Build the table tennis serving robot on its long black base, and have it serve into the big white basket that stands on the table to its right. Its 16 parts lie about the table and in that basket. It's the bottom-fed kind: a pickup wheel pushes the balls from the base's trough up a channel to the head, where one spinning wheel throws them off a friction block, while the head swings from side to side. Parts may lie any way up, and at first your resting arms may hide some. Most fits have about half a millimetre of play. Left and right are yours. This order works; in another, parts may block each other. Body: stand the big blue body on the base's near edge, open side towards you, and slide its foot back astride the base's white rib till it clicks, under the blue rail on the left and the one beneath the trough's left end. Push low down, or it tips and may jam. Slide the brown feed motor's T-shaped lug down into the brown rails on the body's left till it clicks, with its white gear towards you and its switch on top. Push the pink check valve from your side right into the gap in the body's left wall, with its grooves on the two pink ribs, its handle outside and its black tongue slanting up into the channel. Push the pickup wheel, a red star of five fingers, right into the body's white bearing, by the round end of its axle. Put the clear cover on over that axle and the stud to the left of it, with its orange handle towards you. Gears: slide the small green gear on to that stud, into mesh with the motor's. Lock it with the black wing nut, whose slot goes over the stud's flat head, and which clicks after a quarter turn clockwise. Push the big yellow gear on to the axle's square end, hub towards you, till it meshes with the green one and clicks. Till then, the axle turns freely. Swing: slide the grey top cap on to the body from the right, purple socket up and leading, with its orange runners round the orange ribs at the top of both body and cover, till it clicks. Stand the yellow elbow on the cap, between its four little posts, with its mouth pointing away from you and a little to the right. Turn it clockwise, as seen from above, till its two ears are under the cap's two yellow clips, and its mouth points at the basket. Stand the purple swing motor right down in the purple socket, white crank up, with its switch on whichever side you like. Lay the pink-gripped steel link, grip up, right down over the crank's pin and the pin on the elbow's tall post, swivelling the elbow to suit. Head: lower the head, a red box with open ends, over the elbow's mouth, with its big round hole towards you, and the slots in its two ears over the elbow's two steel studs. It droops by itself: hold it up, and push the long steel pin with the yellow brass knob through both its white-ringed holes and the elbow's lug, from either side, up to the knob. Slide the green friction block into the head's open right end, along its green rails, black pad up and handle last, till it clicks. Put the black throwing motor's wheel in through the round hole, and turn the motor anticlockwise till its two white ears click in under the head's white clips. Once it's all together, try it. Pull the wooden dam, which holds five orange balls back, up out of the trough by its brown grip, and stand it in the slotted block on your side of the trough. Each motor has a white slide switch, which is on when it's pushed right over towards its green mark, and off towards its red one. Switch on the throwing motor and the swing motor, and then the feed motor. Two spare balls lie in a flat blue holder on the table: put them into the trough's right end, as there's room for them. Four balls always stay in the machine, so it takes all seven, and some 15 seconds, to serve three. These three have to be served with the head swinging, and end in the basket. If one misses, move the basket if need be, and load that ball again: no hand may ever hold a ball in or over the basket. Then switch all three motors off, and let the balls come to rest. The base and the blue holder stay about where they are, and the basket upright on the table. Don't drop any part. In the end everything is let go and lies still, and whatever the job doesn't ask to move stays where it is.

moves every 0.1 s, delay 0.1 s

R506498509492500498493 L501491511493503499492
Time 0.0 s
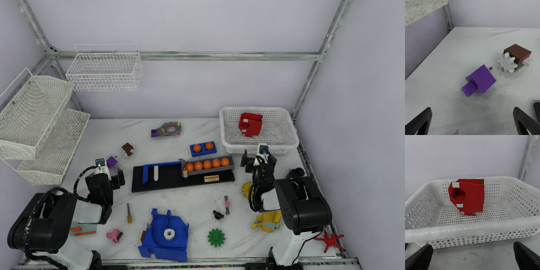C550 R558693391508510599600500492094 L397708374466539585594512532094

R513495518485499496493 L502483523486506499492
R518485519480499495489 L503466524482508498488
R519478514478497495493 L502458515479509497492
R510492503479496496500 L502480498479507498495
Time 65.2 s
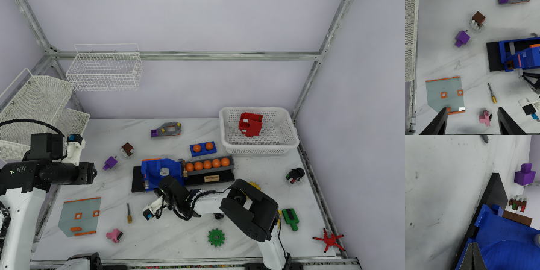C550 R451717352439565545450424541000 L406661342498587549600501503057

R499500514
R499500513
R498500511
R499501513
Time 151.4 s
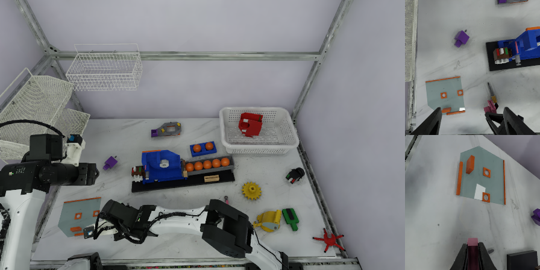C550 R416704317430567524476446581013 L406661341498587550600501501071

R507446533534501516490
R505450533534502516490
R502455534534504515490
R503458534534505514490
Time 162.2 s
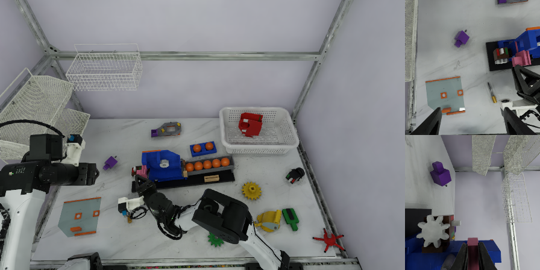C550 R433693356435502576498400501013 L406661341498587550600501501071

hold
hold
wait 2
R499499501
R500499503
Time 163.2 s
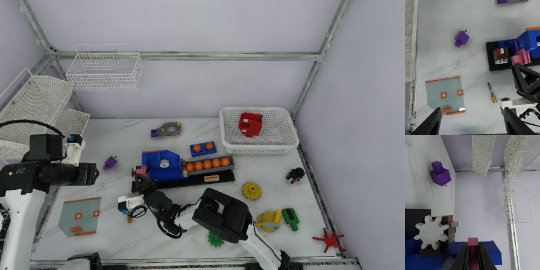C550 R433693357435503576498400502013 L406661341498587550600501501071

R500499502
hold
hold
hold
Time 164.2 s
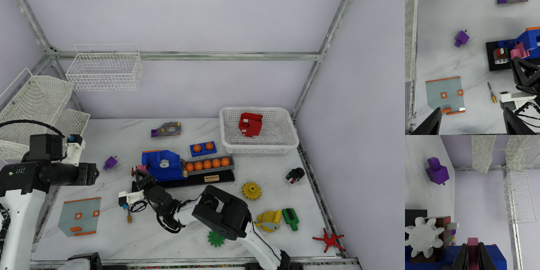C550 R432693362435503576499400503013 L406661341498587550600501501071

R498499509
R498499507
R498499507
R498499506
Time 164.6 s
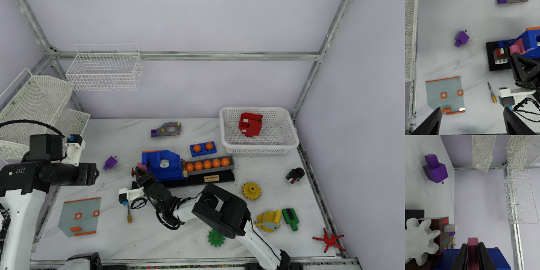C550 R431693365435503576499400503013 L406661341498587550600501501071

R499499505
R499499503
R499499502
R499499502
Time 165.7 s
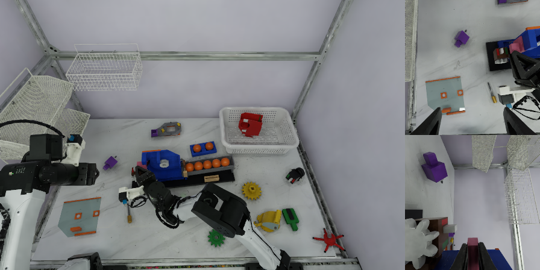C550 R431693366436503576498400502013 L406661341498587550600501501071

R499499501501500500507
R500499501500500500505
R502501498
R502502497
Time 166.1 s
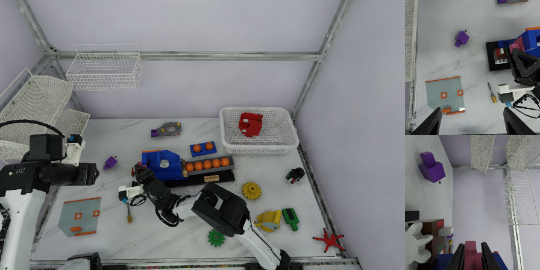C550 R431692367435502576498400502020 L406661341498587550600501501071

R502502496
R502502496
R502502496
R502502497
R502502497
R502502497
R502502497
R502502497
R503502498
R503502498
R503502499
R503502499
R503502499
R503502499
R503502499
R503502499
R502500499
R501499499
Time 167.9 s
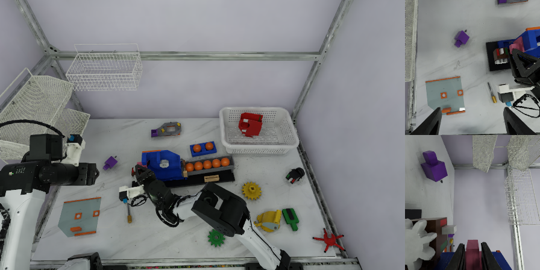C550 R431693367435503576498400502020 L406661341498587550600501501071

R501498499
R501498499
R501498499
R501498499
R501498499
R501497500
R500496500
R500496500
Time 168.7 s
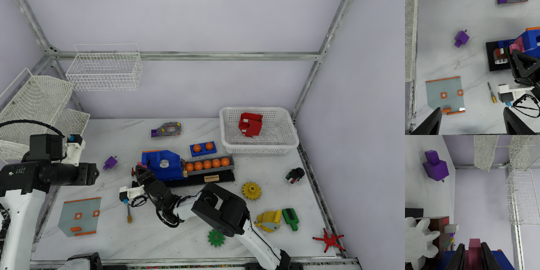C550 R431694367436504576497400502020 L406661341498587550600501501071

R500496500
R500496500
R500496500
R500496500
R500496500
R500496500
R500496500
R500497500
R500497500
R500497500
R500497500
R500497500
R500497500
R500497500
R500497500
R500497500
R500497500
R500498500
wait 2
R501497493501499501500
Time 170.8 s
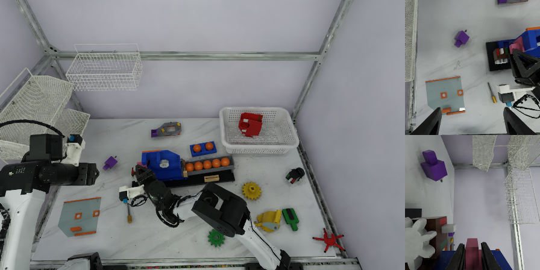C550 R431693367436503576498400502020 L406661341498587550600501501071

R503493487
R507493482
R507492481502499503500
R506494486502499503500
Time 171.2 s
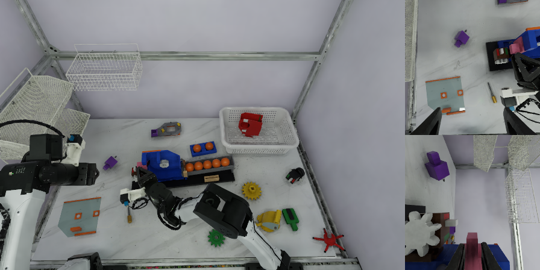C550 R433693363435504576497400503020 L406661341498587550600501501071

R506498491
R507500493
R507500493
R506498493501500501500
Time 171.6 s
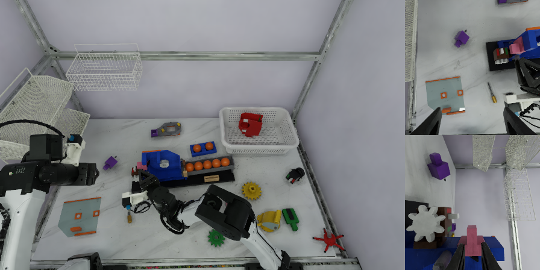C550 R436693360436504576497400503020 L406661341498587550600501501071

R504498492
R504498492
R503499494
R502500496
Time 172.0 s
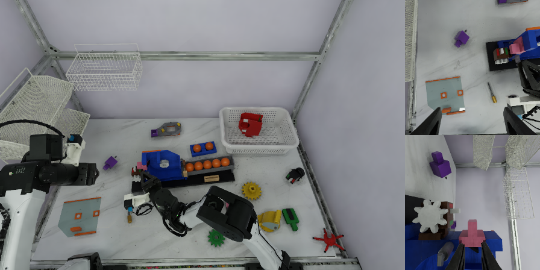C550 R438693359436504577497400503020 L406661341498587550600501501071

R500499497
R499498498
R499498498
R499498498
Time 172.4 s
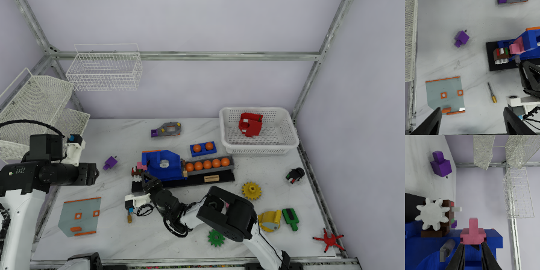C550 R439693359436504577497400502020 L406661341498587550600501501071

R499498498
R499499498
R499499498
R499499498
R499499498
R498499498
R499499498
R499499498
R518488502498503502500
R537477507494507502500
R544470514493509503504
R541470522492510503505
R537484525491510501500
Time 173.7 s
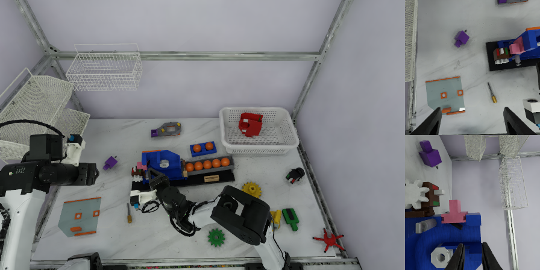C550 R450679361441502581505400505024 L406661341498587550600501501071

R524508516491506496500
R525514513490505495500
R528511513489506495500
R535502515489507497500
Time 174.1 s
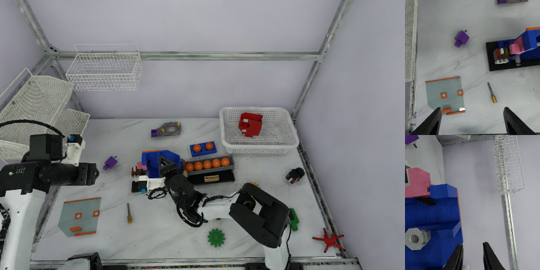C550 R458676366447507585505401511024 L406661341498587550600501501071

R527499512492506499500
R529501511492506499505
R531508509490506497505
R537508509489507497500
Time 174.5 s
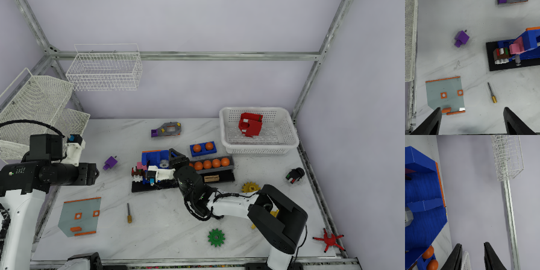C550 R468670370454510588509402516027 L406661341498587550600501501071

R528506508491506498500
R530507507491506499500
R532511506490507498500
R540511506489508498500
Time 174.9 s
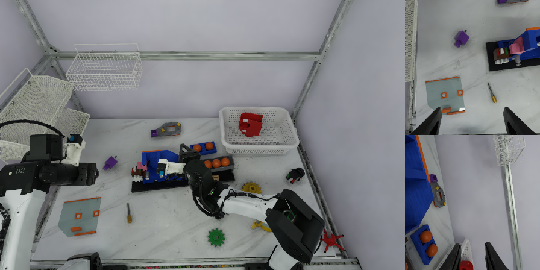C550 R478666373460515590512403521029 L406661341498587550600501501071

R530510506491507499500
R532512507490508499506
R533518508489509499506
R540519510487511500500
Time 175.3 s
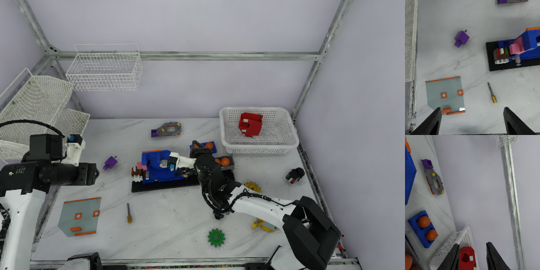C550 R490664375468520593517405526034 L406661341498587550600501501071

R532516508490509500500
R533518507490509501500
R534520507489510501500
R540521508488512502500
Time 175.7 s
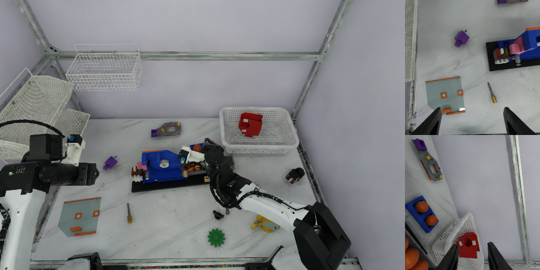C550 R502664378478525594523408530034 L406661341498587550600501501071

R545519507488514503505
R546519504488514503505
R543518502488514503500
R544518500488514504500
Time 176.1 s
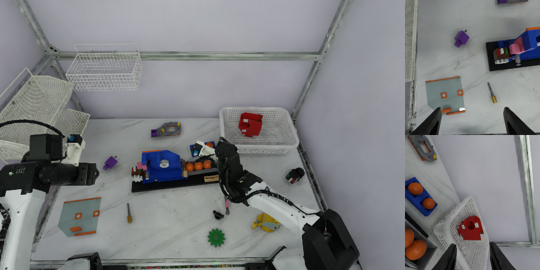C550 R515665380489531594532411533039 L406661341498587550600501501071

R544519499488515504500
R543517498488515504500
R543515495489515504505
R543514493489515505505
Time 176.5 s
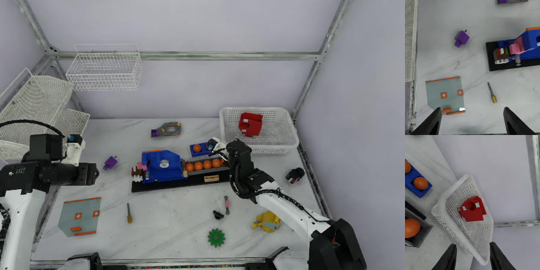C550 R531668380504540592543417535041 L406661341498587550600501501071

R541510493491515505500
R541510490491515505500
R541510488491516506500
R538509488491515505500
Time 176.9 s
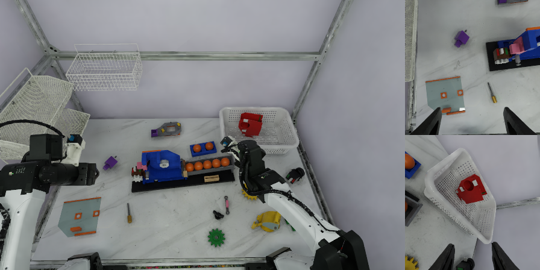C550 R544669378514545588552421532043 L406661341498587550600501501071

R538509486492516506506
R538508484492517506506
R536508484492516505500
R536507481492516505500
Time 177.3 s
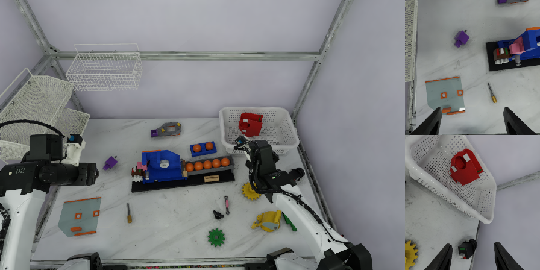C550 R556670373525551582562426526049 L406661341498587550600501501071

R537507478492517506500
R533507478492516505500
R533506475493516505505
R532507473492517506505
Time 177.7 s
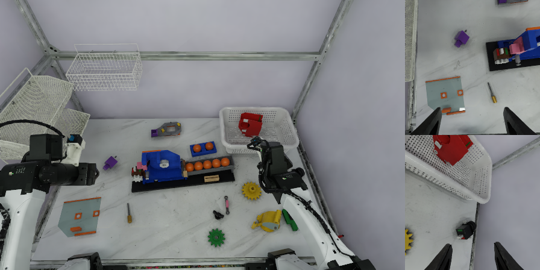C550 R569670366536556574571432517051 L406661341498587550600501501071

R530508475493516505500
R529508472492517505500
R528508469492517506500
R526507470493516505500
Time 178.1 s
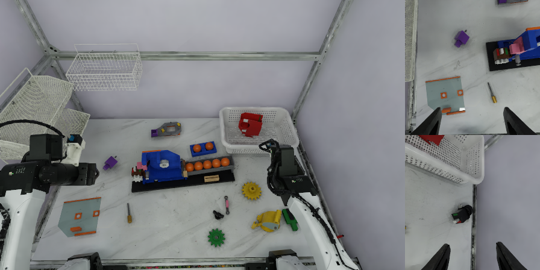C550 R579671358545561565577437506054 L406661341498587550600501501071

R526506467493517505500
R524507465493518505500
R521508468492516505500
R521508465492518505500
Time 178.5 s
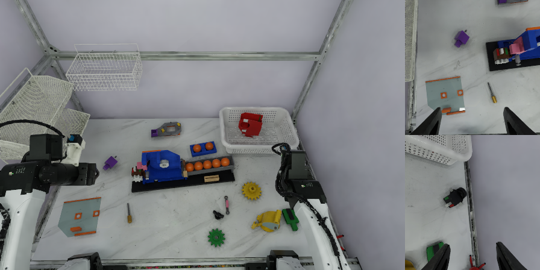C550 R587672349551564557580441495054 L406661341498587550600501501071

R521509462492519506500
R518509467493517505500
R518515467493518505500
R518522467493520505500
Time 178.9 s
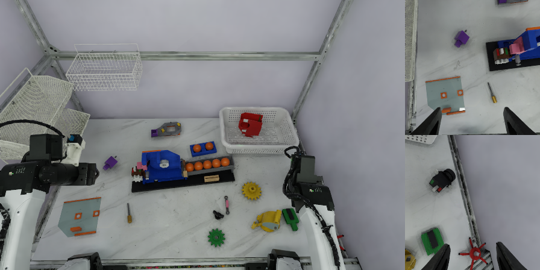C550 R594673339558568545581445479054 L406661341498587550600501501071

R515522473492516505500
R514532472491517505500
R514537472491518506500
R512535475491516505500
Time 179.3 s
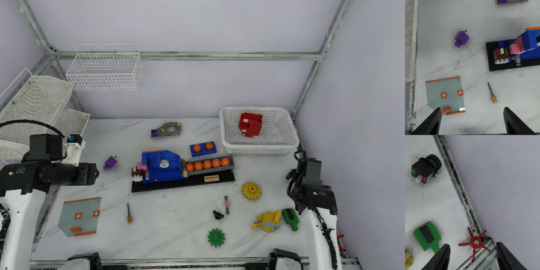C550 R599678331561572533579449465054 L406661341498587550600501501071

R512535473492517505500
R512535472493518505500
R510533475493516504500
R510533474494518504500
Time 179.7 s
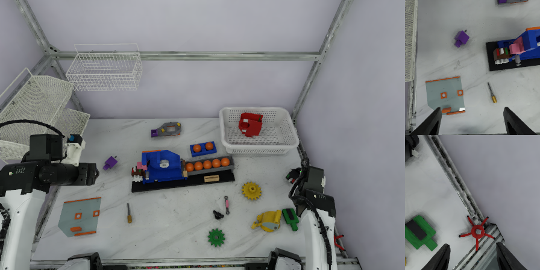C550 R604688323563575519573451453054 L406661341498587550600501501071

R510532474495518504500
R510532474495517504500
R510531478494513503500
R510527485495509503500
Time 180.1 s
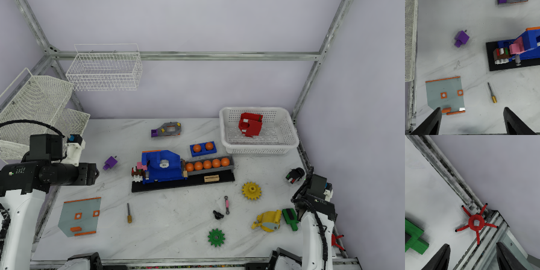C550 R606695317563577510567453442054 L406661341498587550600501501071

R509525488495506502500
R508522490495505503500
R506520492494502503500
R505518493494501503500
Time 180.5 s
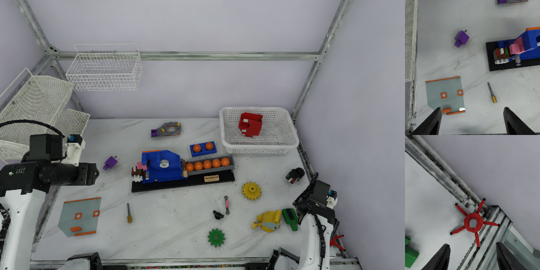C550 R610700313564577504560453435054 L406661341498587550600501501071

R503518494493500504500
R501518494493500504500
R501518494493500505500
R501518493493500505500
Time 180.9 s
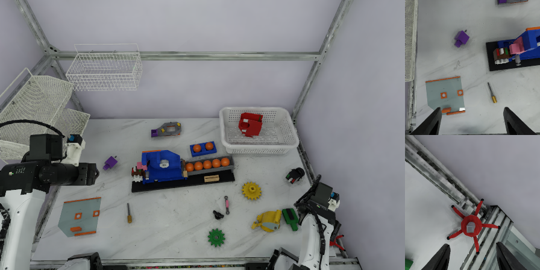C550 R612702312565576503558453434054 L406661341498587550600501501071

R500516493493499505500
R498514495493498505500
R496513496493497505500
R496512496493498505500
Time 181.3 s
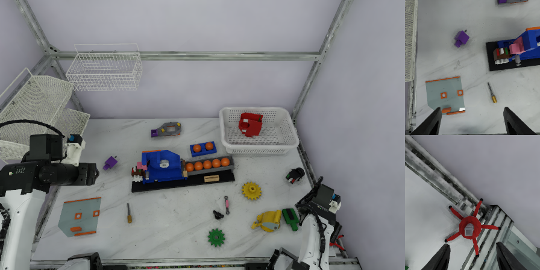C550 R613703311565576502557453433054 L406661341498587550600501501071

R496512495493498505500
R496512495493498505500
R496512495493498505500
R495512495493498505500
R495512495493498505500
R496512495493498505500
R496512494493498505500
R496512494493498505500
R495512495493498505500
R495512495493498505500
R495512495493498505500
R496512494493498505500
R496512494493498505500
R496510495494498505500
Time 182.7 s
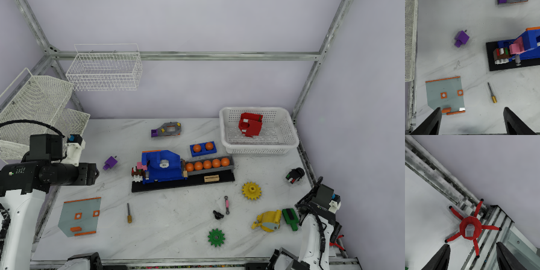C550 R613704311564577501558452434054 L406661341498587550600501502071

R496508496495498504500
R497508496495499504500
R497508496495499504500
R497508496495499504500
R497507496495499504500
R497507496495499504500
R497507496495499504500
R497507496495499504500
R497507496495499504500
R497507497495499503500
R497505497496498503500
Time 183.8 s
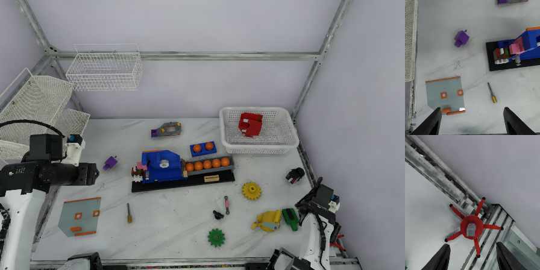C550 R613705311563578500559452435054 L406661341498587550600501502071

R497503497497499502500
R498502497
R500505497
R502507497
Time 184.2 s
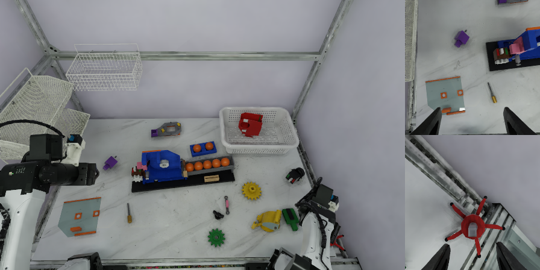C550 R612706311562578499560452436054 L406661341498587550600501502071

R504509497
R504511498
R505510499
R505510501
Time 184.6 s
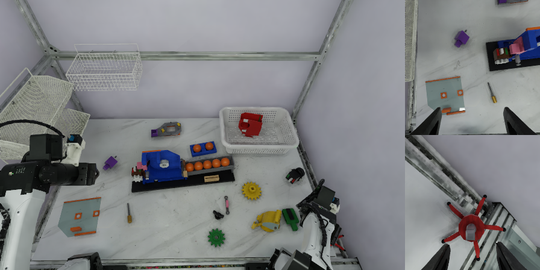C550 R614708310562579498560452436054 L406661341498587550600501502071

R504507502
R503505502
R501503502
R500503501
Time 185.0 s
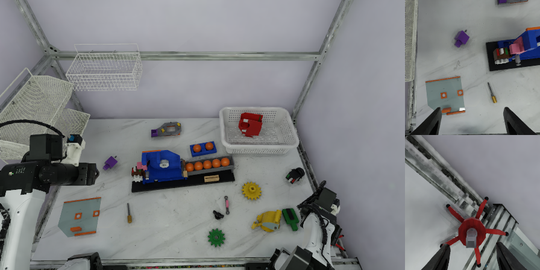C550 R615710310562579498560452436054 L406661341498587550600501502071

R499503500
R499503500
R499504499
R499503499
R499503500
R499503500
R499503500
R499503500
R499503500
R499503500
R502506499
R504507499
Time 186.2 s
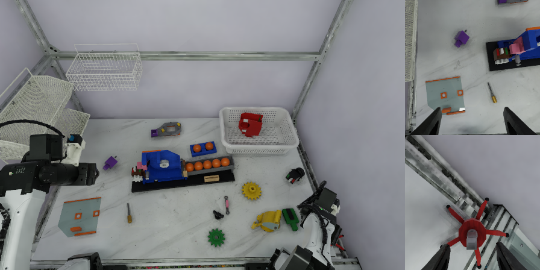C550 R615710310562579498560451437054 L406661341498587550600501502071

R505508499
R506506501
R507506502
R507506502
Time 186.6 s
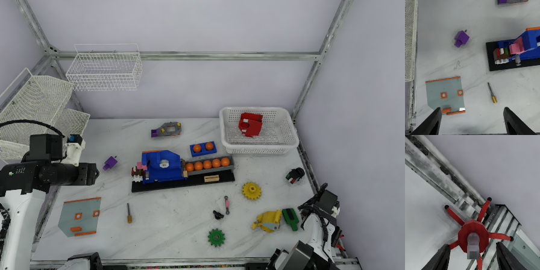C550 R616713309561579497560451437054 L406661341498587550600501502071

R506504502
R504502502
R503500502
hold
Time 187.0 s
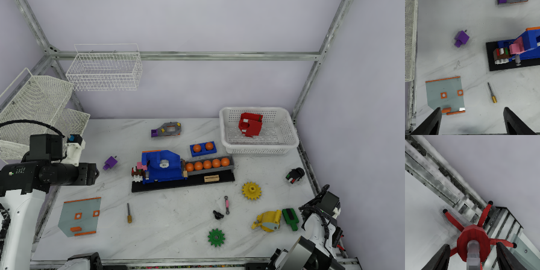C550 R617714310561579498561451437054 L406661341498587550600501502071

hold
R500500500500500500460
R500500500500500500460
R500500500500500500464
